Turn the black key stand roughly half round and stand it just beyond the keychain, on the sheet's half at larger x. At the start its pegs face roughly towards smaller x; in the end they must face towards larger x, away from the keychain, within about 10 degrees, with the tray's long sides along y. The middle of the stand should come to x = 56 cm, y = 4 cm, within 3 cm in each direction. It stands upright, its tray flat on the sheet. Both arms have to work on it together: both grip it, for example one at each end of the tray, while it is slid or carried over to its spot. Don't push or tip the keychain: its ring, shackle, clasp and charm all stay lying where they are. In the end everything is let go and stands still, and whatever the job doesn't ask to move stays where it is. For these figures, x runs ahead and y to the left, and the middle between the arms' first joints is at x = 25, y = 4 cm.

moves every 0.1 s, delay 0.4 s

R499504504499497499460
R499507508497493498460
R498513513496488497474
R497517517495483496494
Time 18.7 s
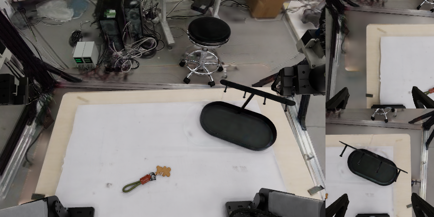C558 R585603333499590544600498505093 L407608322495590543600501509093

R494518519495479497500
R492519520495475497500
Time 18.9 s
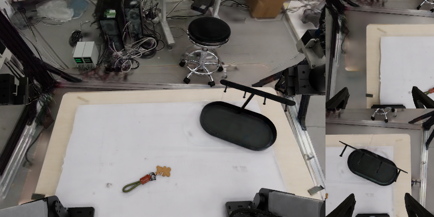C558 R585604333499590543600498506054 L407608322495590543600501509093

R491518520495473498500
R491516520496472498500
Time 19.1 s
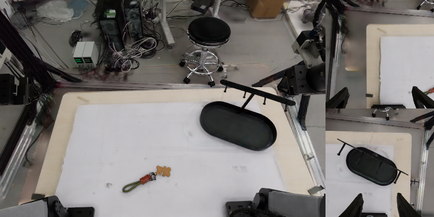C558 R585606335499592540599497511050 L407608322495590543600501509093

R491512518498471499500
R491510516499471499500
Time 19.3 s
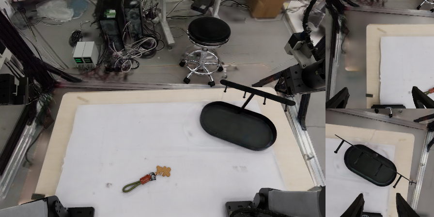C558 R585610337497593536598496520049 L407608322495590543600501509093

R491510513499471499500
R492509512499471499500
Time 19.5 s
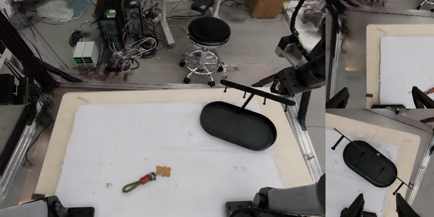C558 R585615341493595530594496534049 L407608322495590543600501509093

R492509510499471499500
R493509508498470499500
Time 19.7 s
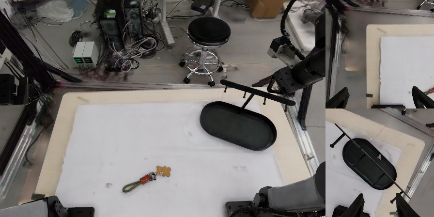C558 R584617343491596528590496543049 L407608322495590543600501509093

R492509505498471498500
R493507503498473498500
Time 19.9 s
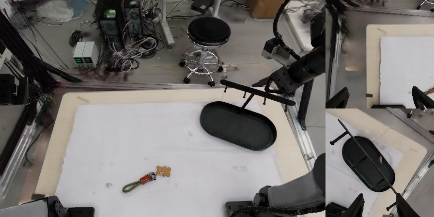C558 R584620345488596525582495557049 L407608322495590543600501509093

R492505500498478499500
R492504500498479499500
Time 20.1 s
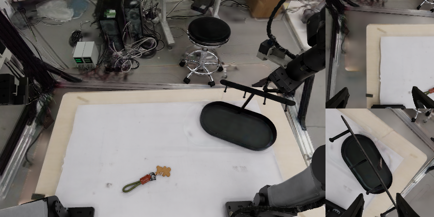C558 R583622347487597523573494568049 L407608322495590543600501509093

R491505500497479499500
R492504500497482499500
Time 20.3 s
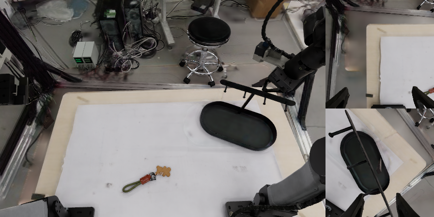C558 R583623348486597520564493576049 L407608322495590543600501509093

R492505499497483499500
R493505498497483498500
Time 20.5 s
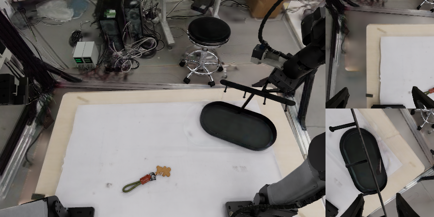C558 R583624349486597519559492581049 L407608322495590543600501509093

R494503497497487499500
R495502497497491499500
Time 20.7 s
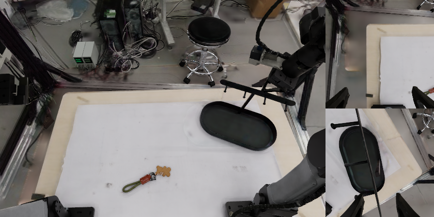C558 R583625350486597519551491585049 L407608322495590543600501509093

R496501495497494500500
R496500495497496500500
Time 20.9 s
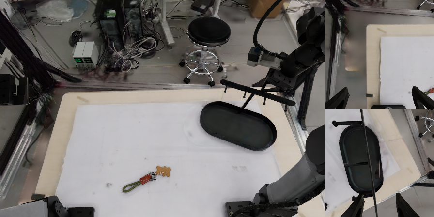C558 R583626350486597517543491590049 L407608322495590543600501509093

R495500495497497501500
R495500495497498501500
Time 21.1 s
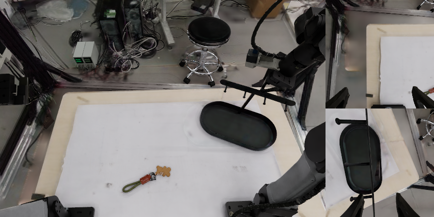C558 R582626351486598516539490592049 L407608322495590543600501509093

R496500496497498501500
R497501497
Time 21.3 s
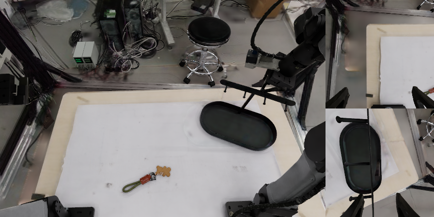C558 R583626351486598516538490592049 L407608322495590543600501509093

R498501498
hold
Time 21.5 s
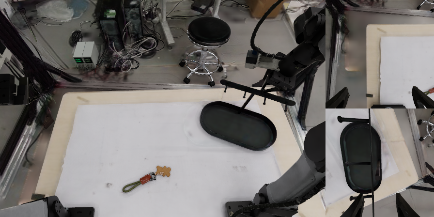C558 R582626350486598515537491592049 L407608322495590543600501509093

hold
hold
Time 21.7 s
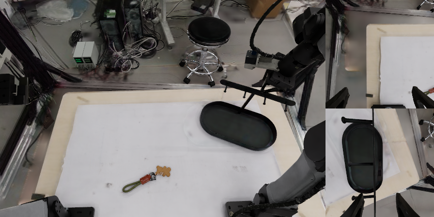C558 R582626350485598514536492593049 L407608322495590543600501509093

hold
R500505501
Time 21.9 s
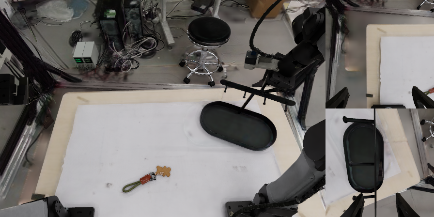C558 R582626350485598513536493593049 L407608322495590543600501509093

R500511501499500501500
R499518502497500501500
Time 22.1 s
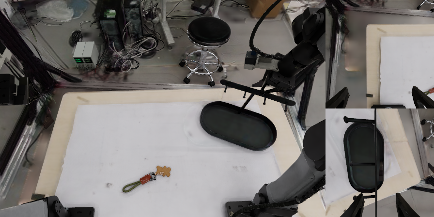C558 R582626350485598513536493593049 L407608322495590543600501509093

R498523503
R497525505497500501500
R496527506
R496524508498501501500
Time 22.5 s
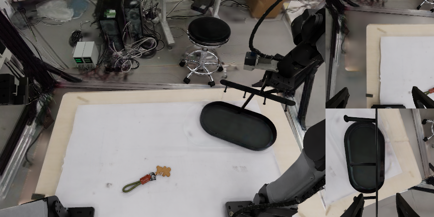C558 R581628349485598511536495593049 L407608322495590543600501509093

R497522507
R498517507
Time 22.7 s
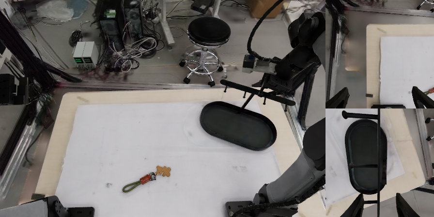C558 R581632349485598509535497594049 L407608322495590543600501509093

R498514505499502500500
R499509504500502500483
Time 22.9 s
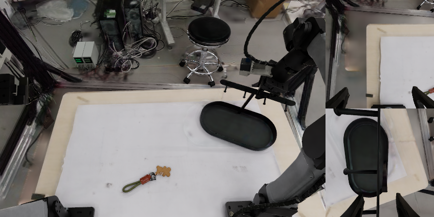C558 R580634349484598507535498594049 L407608322495590543600501509093

R499507503500502500483
R501505502500502500491
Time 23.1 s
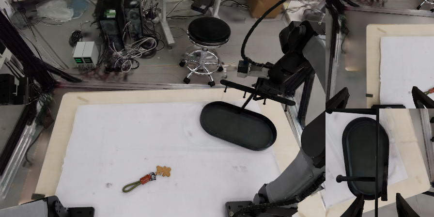C558 R580637350484599506534499594049 L407608322495590543600501509093

R501505501
R501504501
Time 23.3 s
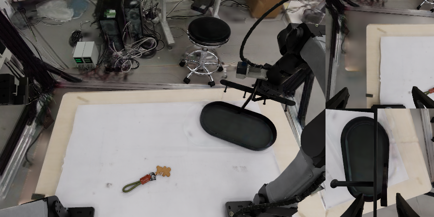C558 R579639350484599506534500594041 L407608322495590543600501509093

R501504501
R501504501499501500468
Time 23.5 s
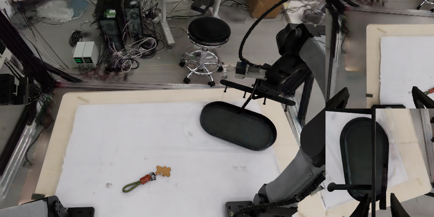C558 R579639351484599507534499594032 L407608322495590543600501509093

R501503500499501500468
R500502499499501500484
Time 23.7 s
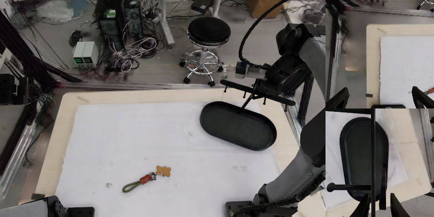C558 R579639351484599507534499594032 L407608322495590543600501509093

R500502498498500501484
R500503498498500501484
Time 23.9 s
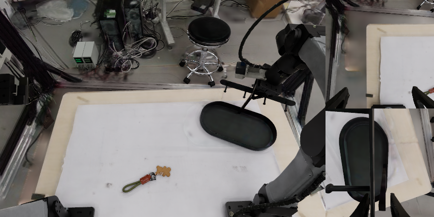C558 R579639351484599507535499594017 L407608322495590543600501509093

R500498498
R500493498
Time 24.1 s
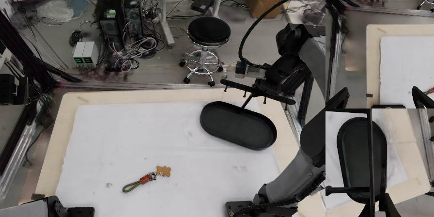C558 R580639352485599508535498594017 L407608322495590543600501509093

R499488496499504501490
R499483493499509501490
R498479489499517501490
R498475485500523500490
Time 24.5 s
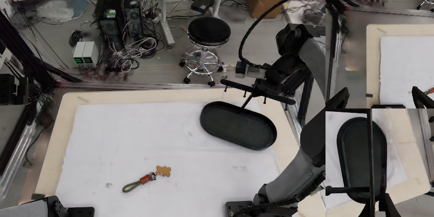C558 R580639352485599507535499594017 L407608322495590543600501509093

R498473482500527500490
R498470479502530499490
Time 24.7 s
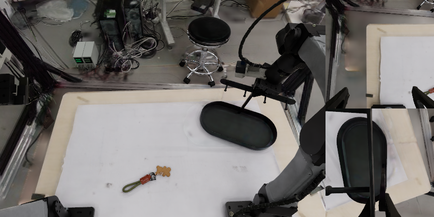C558 R580639352484599507537500593017 L407608322495590543600501509093

R499469478503530498490
R499468479504531498490
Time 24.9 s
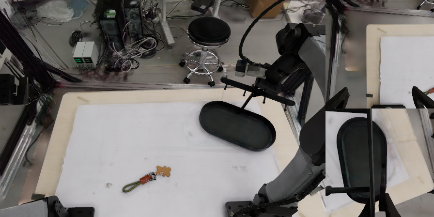C558 R579639352484599506545502589017 L407608322495590543600501509093

R498469482506531499490
R497469485507531500490
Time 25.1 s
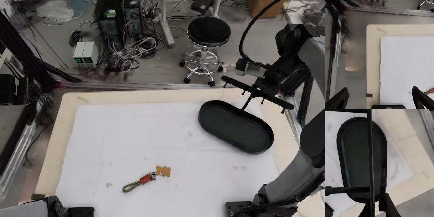C558 R579639350486599506557503582017 L407608322495590543600501509093

R496471486508530500490
R495472489509530500490
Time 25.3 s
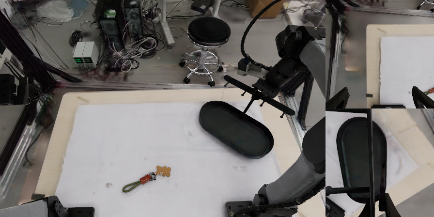C558 R579638347489599505568504573017 L407608322495590543600501509093

R496474490510530500490
R496474491510530500490
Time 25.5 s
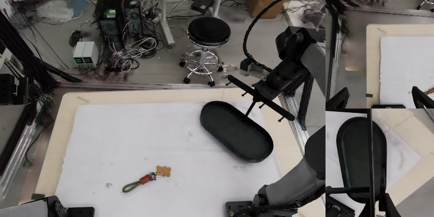C558 R579637344491599505578503562017 L407608322495590543600501509093

R497474492511531500490
R497474494511531499490
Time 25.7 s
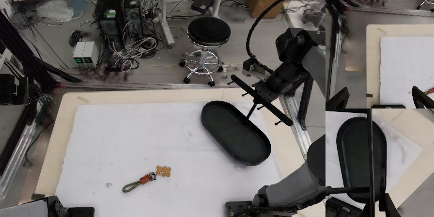C558 R579637342493600506584503554017 L407608322495590543600501509093

R497474494511531499490
R497475495511531499490
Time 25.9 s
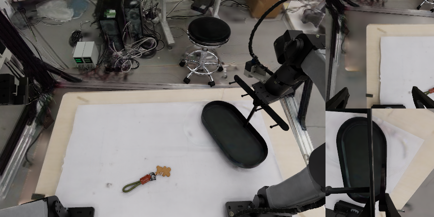C558 R579637340495600506591502542017 L407608322495590543600501509093

R498475495511531499490
R498476495511531499490
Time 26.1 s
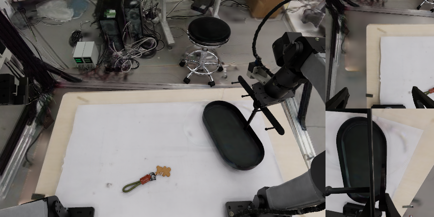C558 R578636337498600506597501525017 L407608322495590543600501509093

R498476495511531499490
R498476494511531499490
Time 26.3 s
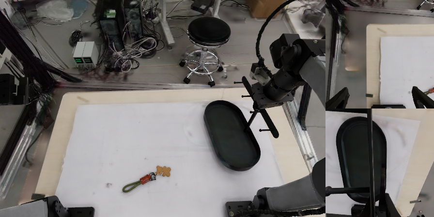C558 R577636336500600506599499511017 L407608322495590543600501509093

R498476493511531499490
R498476493511532498490
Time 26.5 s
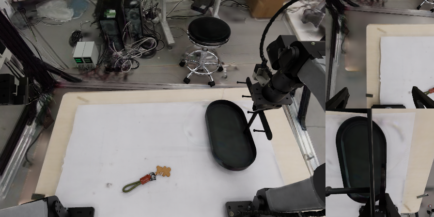C558 R577636335503600506600497497017 L407608322495590543600501509093

R498476494512532498490
R498477494512532498490
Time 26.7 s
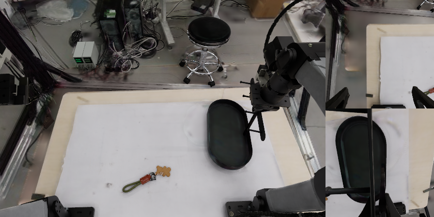C558 R576636334505600505598496483017 L407608322495590543600501509093

R497479494512532498490
R498480494512532498490
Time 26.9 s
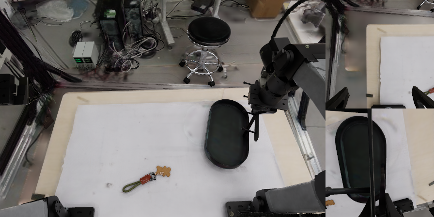C558 R576636332507600504595494469017 L407608322495590543600501509093

R498483494512531497490
R498485494512532497490
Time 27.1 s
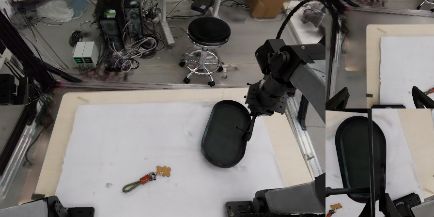C558 R574636331509600503590493456017 L407608322495590543600501509093

R498487495512530497490
R498489496512529497490
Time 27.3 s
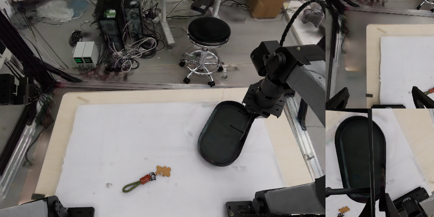C558 R573636329511599501582492444017 L407608322495590543600501509093

R501491498512523497490
R504494500511517497490
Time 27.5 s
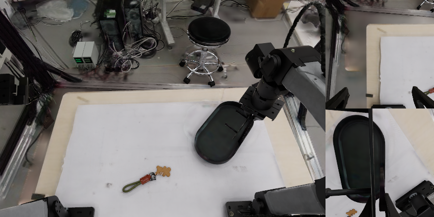C558 R572637328512599500576491436016 L407608322495590543600501509093

R506495502510511498490
R507497503509507498490
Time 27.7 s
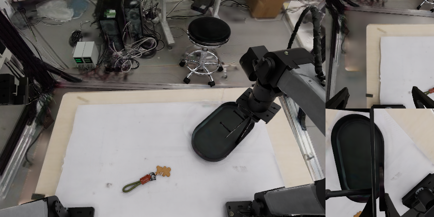C558 R570638326513599499564491424016 L407608322495590543600501509093

R507499504508504498490
R506501504507503498490
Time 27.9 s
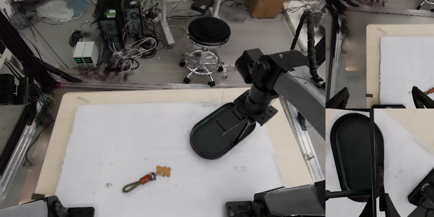C558 R570639326514599500559491420016 L407608322495590543600501509093

R505501501506502498490
R504501498505502498490
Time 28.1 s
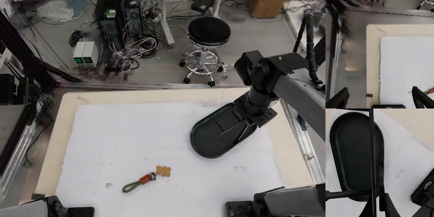C558 R570640325515599501555492417016 L407608322495590543600501509093

R504501497504503498490
R503502495503503498490
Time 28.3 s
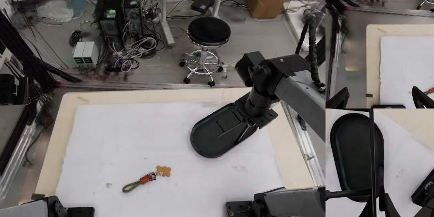C558 R570640325515599502554493416016 L407608322495590543600501509093

R503502493503502498490
R502502491503502499490
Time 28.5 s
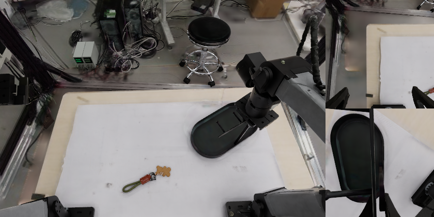C558 R571640324515599503554494416016 L407608322495590543600501509093

R501502493502501499540
R500502495501501499540
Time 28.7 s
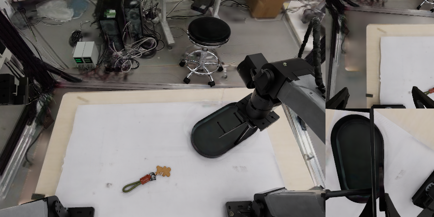C558 R571640324515599504554495416016 L407608322495590543600501509093

R500500496500500499530
R501497498
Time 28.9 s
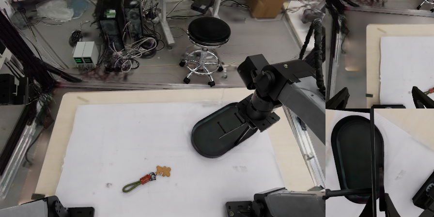C558 R571639323516599506553497415016 L407608322495590543600501509093

R501497498
R500497498
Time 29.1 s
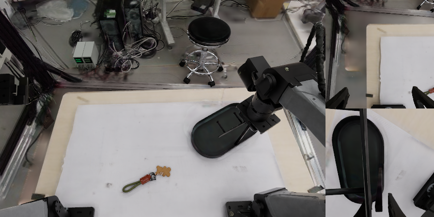C558 R571641322516599506552497415053 L407608322495590543600501509093

R500497498
R500497498
